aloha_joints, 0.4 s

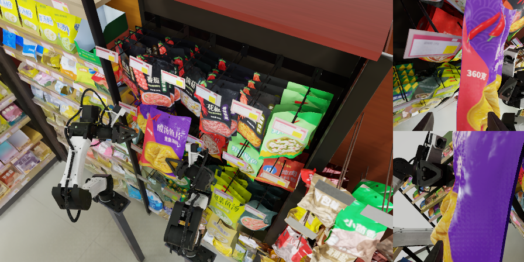R joints 13 70 20 76 -75 61, 193 -17 1303, -1 99 12, 81 7 -58, 31. L joints 29 46 64 -71 68 16, 191 159 1359, 64 -70 -30, -48 -68 56, 55. Camera -302 -446 2273, 54 33 -77, 52 -85 0
[0.501, 0.799, 1.109, -1.244, 1.182, 0.275, 0.58, 0.235, 1.221, 0.355, 1.332, -1.314, 1.073, 0.33]

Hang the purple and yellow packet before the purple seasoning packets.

[0.771, 0.583, 0.797, -0.906, 1.305, -0.136, 0.43, 0.246, 1.215, 0.340, 1.351, -1.297, 1.046, 0.00]
